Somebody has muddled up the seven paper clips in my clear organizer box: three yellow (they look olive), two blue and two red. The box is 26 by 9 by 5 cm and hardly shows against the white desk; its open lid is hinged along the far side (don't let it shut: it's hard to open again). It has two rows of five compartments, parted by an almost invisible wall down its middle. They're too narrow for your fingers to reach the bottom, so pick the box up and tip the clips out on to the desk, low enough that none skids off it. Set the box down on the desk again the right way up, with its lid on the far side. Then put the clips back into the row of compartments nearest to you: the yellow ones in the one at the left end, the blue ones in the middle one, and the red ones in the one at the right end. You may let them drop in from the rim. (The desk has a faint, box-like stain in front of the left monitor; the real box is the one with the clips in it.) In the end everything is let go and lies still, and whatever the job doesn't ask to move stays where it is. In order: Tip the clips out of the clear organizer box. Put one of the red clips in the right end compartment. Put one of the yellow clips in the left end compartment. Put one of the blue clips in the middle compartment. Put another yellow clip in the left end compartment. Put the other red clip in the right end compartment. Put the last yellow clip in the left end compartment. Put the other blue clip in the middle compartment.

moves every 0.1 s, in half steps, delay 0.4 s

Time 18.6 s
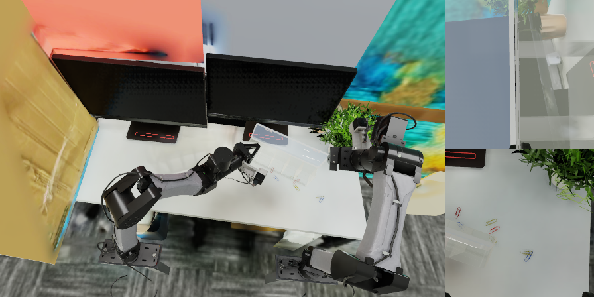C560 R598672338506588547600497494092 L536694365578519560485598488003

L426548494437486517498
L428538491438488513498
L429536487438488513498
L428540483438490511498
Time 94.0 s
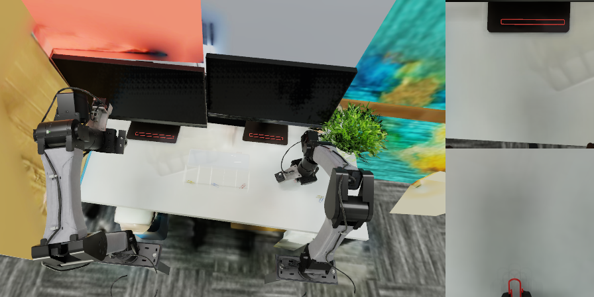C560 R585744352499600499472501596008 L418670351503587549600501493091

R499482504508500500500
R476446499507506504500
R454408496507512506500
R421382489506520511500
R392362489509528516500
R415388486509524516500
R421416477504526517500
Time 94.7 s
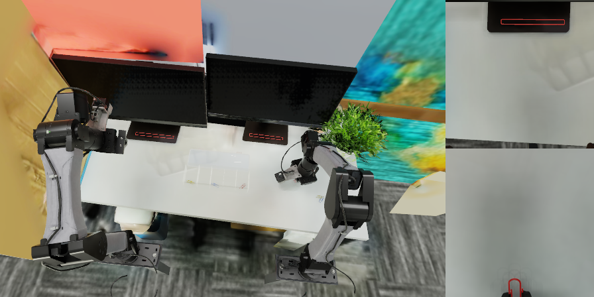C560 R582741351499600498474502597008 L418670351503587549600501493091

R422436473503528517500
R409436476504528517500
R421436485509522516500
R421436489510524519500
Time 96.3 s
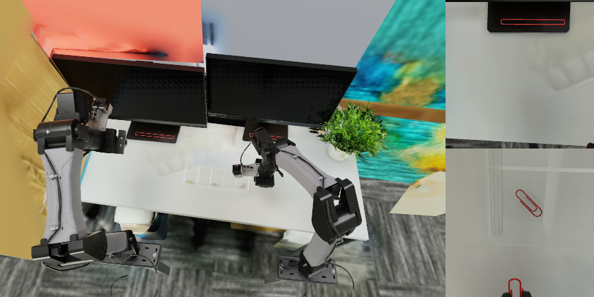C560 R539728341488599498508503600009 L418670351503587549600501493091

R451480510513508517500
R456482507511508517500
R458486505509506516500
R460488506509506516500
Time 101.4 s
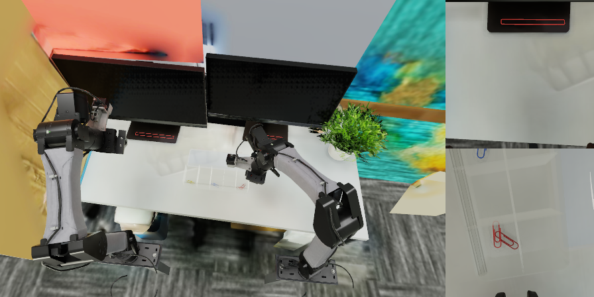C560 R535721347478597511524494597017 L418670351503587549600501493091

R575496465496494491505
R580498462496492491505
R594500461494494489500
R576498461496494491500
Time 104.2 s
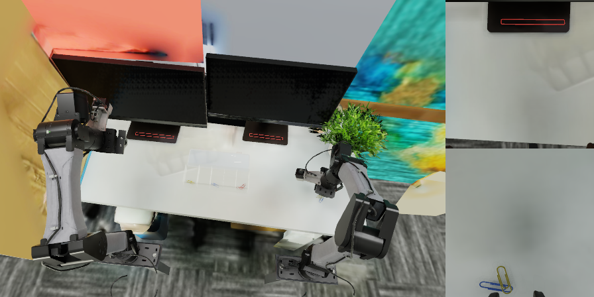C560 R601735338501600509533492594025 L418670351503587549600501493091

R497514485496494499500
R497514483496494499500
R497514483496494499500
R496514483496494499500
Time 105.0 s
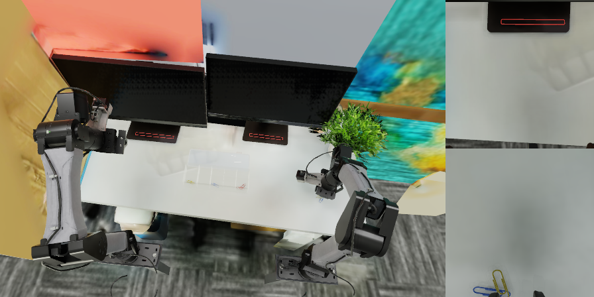C560 R603739337502600507532493595025 L418670351503587549600501493091

hold
hold
hold
hold
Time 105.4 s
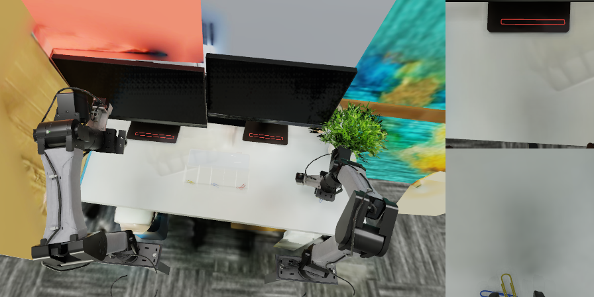C560 R603740337502600507531493595025 L418670351503587549600501493091

hold
R500496500
hold
R500496500
R498506498496502501500
R497516493491502504500
R496522491489502504500
R494528489487502505500
R494530489487502505500
R494530489487500505500
R496526489487500505500
R496524489489502506500
R496522491489502504500
R495518493491502504500
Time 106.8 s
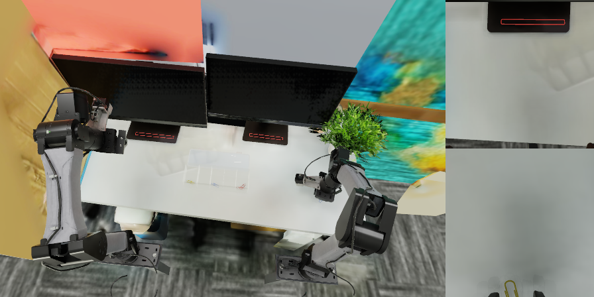C560 R602742336501600504531496595025 L418670351503587549600501493091

R495518493491500504500
R495516493491500504500
R495516493491502504500
R495516493491502504500
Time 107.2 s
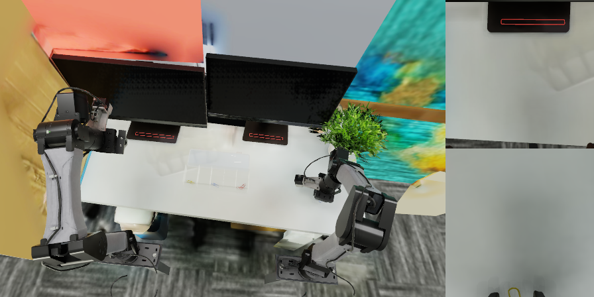C560 R602743335500600502531498595025 L418670351503587549600501493091

R495514493491500504500
R497512495493500503500
R497510495495500503482
R497510495495500503482
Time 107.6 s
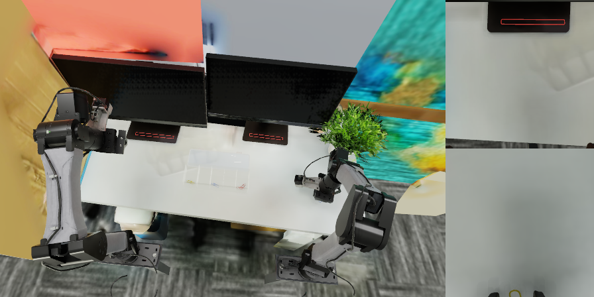C560 R602744335500600501531499595025 L418670351503587549600501493091

R496510491493502503491
R494510489493502503500
R494510489493500503500
R494510489493500503500
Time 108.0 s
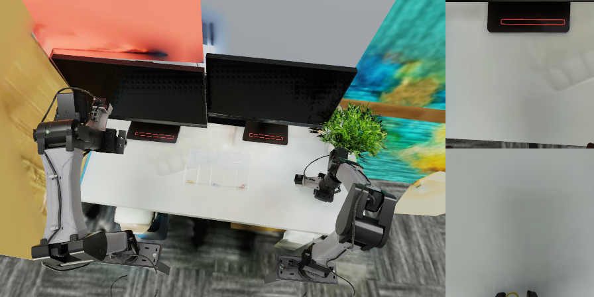C560 R603744336500600501531499595009 L418670351503587549600501493091

R495496493500500500500
R498482500506500499500
R492462498
R486442497
R464418494506500501500
R446400497507500504500
R417390495509498506500
R399388486506498509500
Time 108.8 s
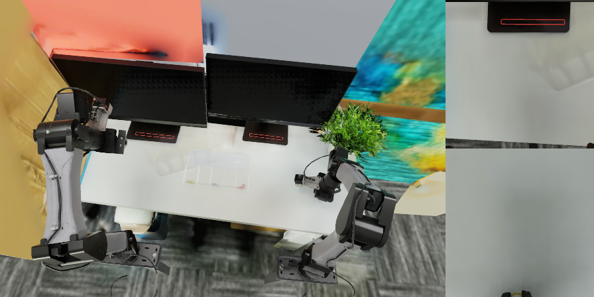C560 R602742335500600501531500595009 L418670351503587549600501493091

R392408477503502513500
R393428475503504515500
R400446472501506515500
R399456476503506515500
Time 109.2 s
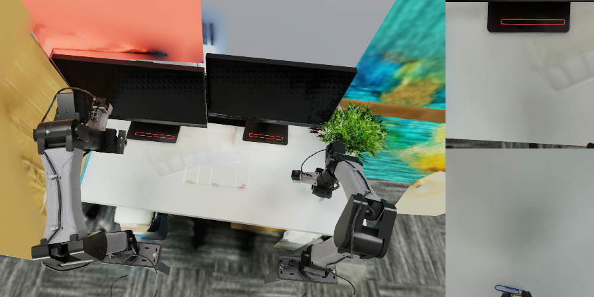C560 R591729336500600505526496596009 L418670351503587549600501493091

R397460482505506513500
R397462486507506514500
R426466490507508514500
R428466491507508514500
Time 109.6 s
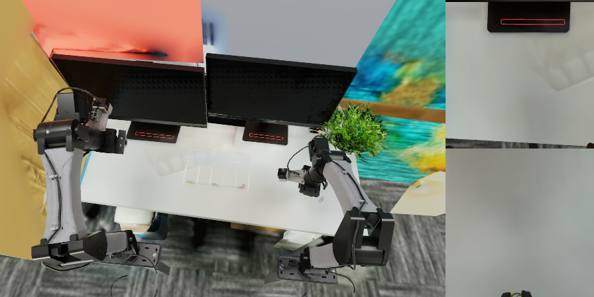C560 R578725334497600503524498597009 L418670351503587549600501493091

R420464491509508514500
R402462491511504515500
R423464496511504515500
R424464500511508515500
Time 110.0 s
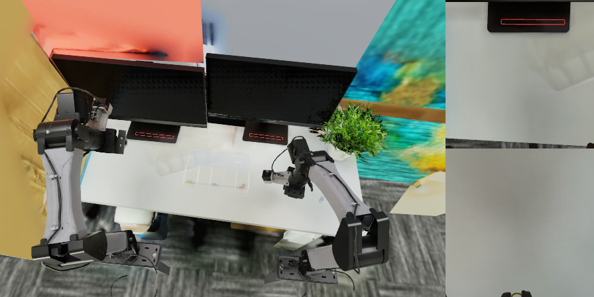C560 R566724332494600503524499597009 L418670351503587549600501493091

R418466503511508517500
R398464501513504517500
R419470505511504517500
R418476509509506516500
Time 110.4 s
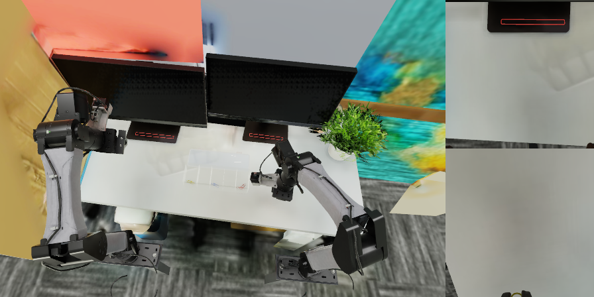C560 R556723329493600503523499597009 L418670351503587549600501493091

R412480512509506516500
R393478512510504519500
R414478510511504517500
R414476518510506519500
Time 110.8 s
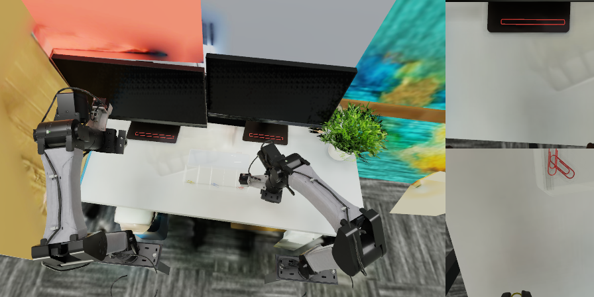C560 R545721328490599504523498597009 L418670351503587549600501493091

R408476521510506519500
R389476523510502519500
R381478522510500521500
R383478522510502521500
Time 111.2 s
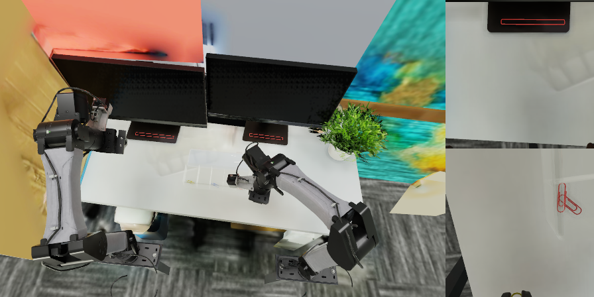C560 R535721327489599505522498598009 L418670351503587549600501493091

R383478522510502521500
R412476518510504519500
R410476518510504521500
R406474519508502518500
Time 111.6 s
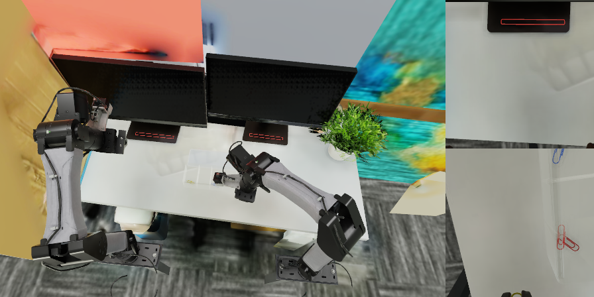C560 R520721329486599506520497598009 L418670351503587549600501493091

R387474523510500521500
R409478515508500518500
R414480512506502518500
R409476515506502518500
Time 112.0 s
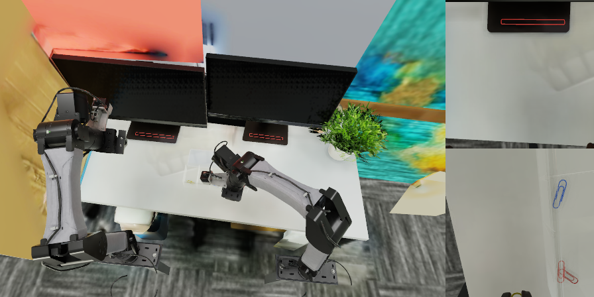C560 R509721330483598507521496598009 L418670351503587549600501493091

R388474519508500518500
R414478510507500516500
R422484518505500515500
R425484533505500515500
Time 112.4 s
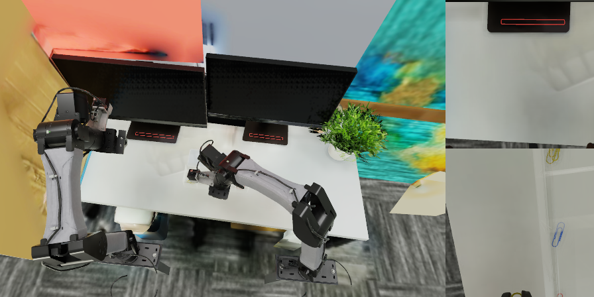C560 R498721333480597509520495598009 L418670351503587549600501493091

R414484547505500515500
R434488531503500513500
R452490524500500510500
R465488521500498508500
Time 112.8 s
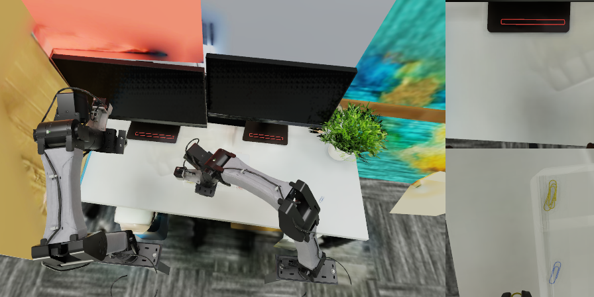C560 R486722336476596511519493598009 L418670351503587549600501493091

R461484529500498510500
R464488523500498510500
R473488519498498508500
R480488516498498508500
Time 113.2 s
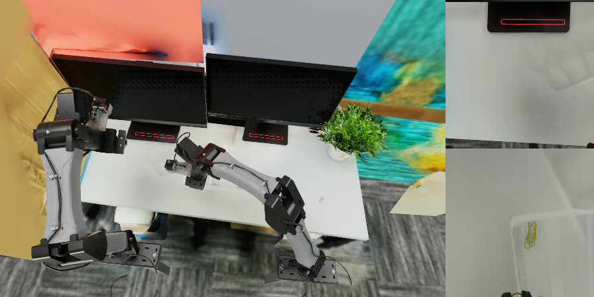C560 R478723342473595513519492598009 L418670351503587549600501493091

R481486514498496508500
R481488514498496508500
R479488514498496508500
R481490512499496506500
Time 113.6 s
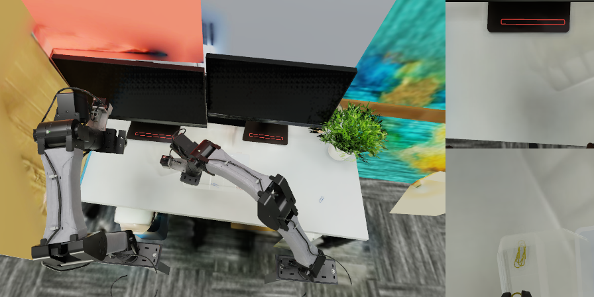C560 R474723346471595514520491598009 L418670351503587549600501493092

R484488507499496506500
R487486501499494506500
R490484500499496506500
R490484500500496508500
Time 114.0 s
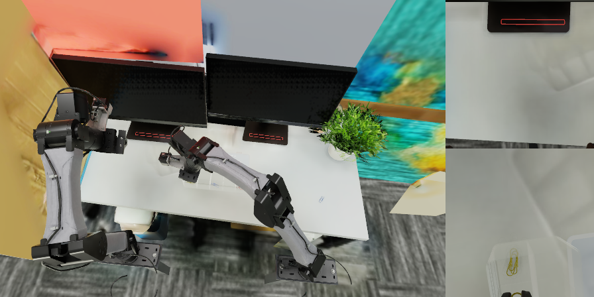C560 R472724349471595514520492598009 L418670351503587549600501493092

R490484500500496508500
R490486500498496508500
R492488498499496506500
R494488501
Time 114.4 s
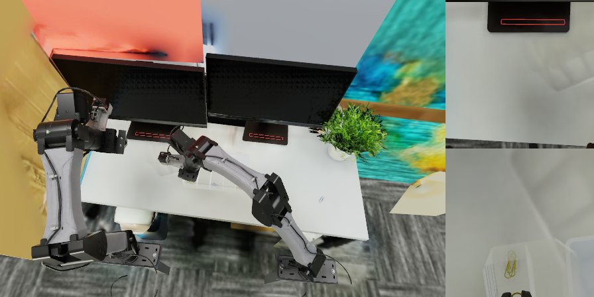C560 R472724349471595514519492598009 L418670351503587549600501493092

R494488501
R496490501
R498492502
R500494502
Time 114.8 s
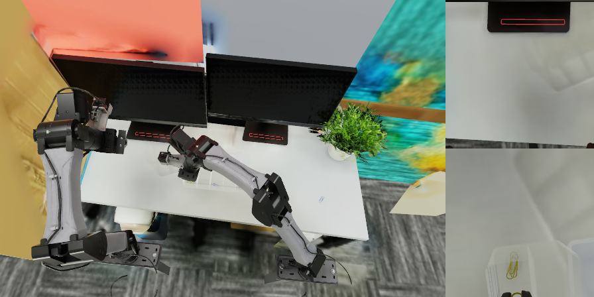C560 R471724349470595512518494598009 L418670351503587549600501493092

R500494502
R500494502
R500496500
hold
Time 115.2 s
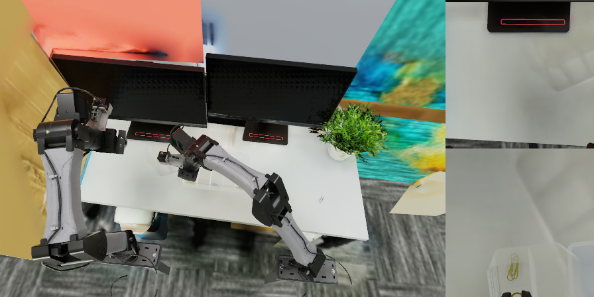C560 R471723349469594512518494598009 L418670351503587549600501493092

hold
R500506500
R500514500498500498500
R498522500
R498530500497500495500
R498538500497500493500
R498544500495500493500
R498544500495500493500
R498538500495500493500
R498530500497500495509
R498524498497500495509
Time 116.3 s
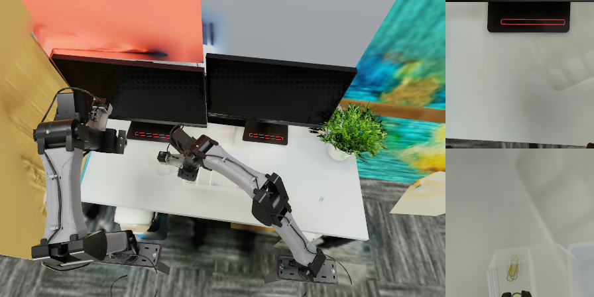C560 R471724349469594511518494598009 L418670351503587549600501493092

R501524496497500495507
R501524496
R503524497
R503524497
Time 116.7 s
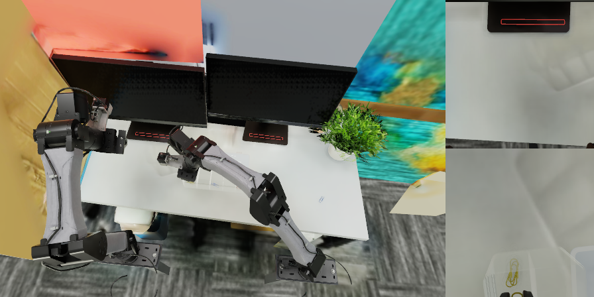C560 R470726349470595511518494598016 L418670351503587549600501493092

R501504496500500498500
R500480498503500503500
R513458497503504503500
R528442494502508502500
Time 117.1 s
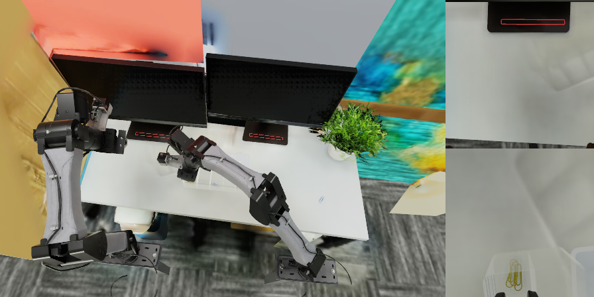C560 R470727349470595511518495598017 L418670351503587549600501493092

R557440492500520502500
R584438489500530502500
R575438494501530504500
R571440505506534509500
R568450508508538510500
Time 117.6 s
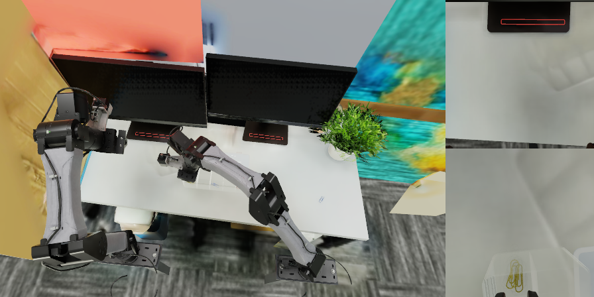C560 R475727347474596508520497598017 L418670351503587549600501493092

R575464504507538508500
R576462510509542508500
R577460512510542508500
R573462512510540508500
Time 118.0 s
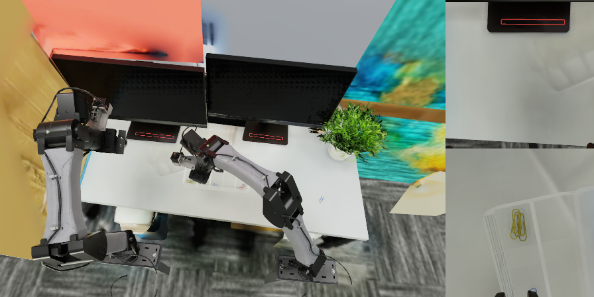C560 R487725344477597507532501595017 L418670351503587549600501493092

R578464510511542506500
R579466511511542506500
R580470509511542504500
R582470509511542504500
